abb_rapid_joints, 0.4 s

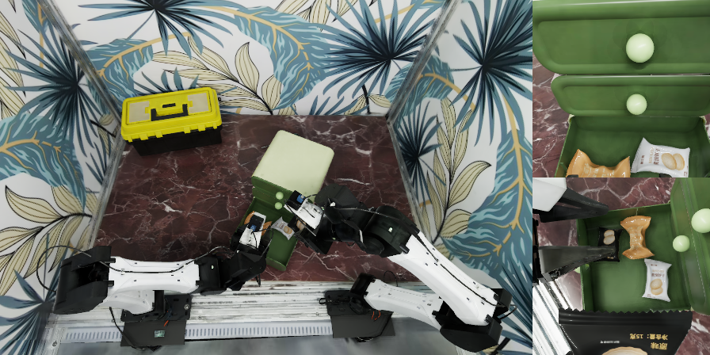R joints 50 56 70 -69 -4 -5, 146 -119 262, 30 49 -82, 83 -56 -3, 42. L joints -80 78 38 6 -53 -25, 187 -7 168, 85 -37 -36, -41 -91 -4, 43. Camera -111 -10 962, 50 -2 -86, -3 -100 1
T_ROB_R: MoveAbsJ [50.0,55.6,70.2,-69.1,-4.2,-4.7], vmax, fine, tool0;
T_ROB_R: g_MoveTo 41.6;
T_ROB_L: MoveAbsJ [-80.4,77.6,38.3,5.8,-52.6,-24.8], vmax, fine, tool0;
T_ROB_L: g_MoveTo 43.5;

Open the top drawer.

T_ROB_R: MoveAbsJ [45.7,53.7,76.0,-71.8,-10.6,-14.0], vmax, fine, tool0;
T_ROB_R: g_MoveTo 38.4;
T_ROB_L: MoveAbsJ [-72.3,84.1,46.7,11.1,-42.7,-17.8], vmax, fine, tool0;
T_ROB_L: g_MoveTo 43.3;
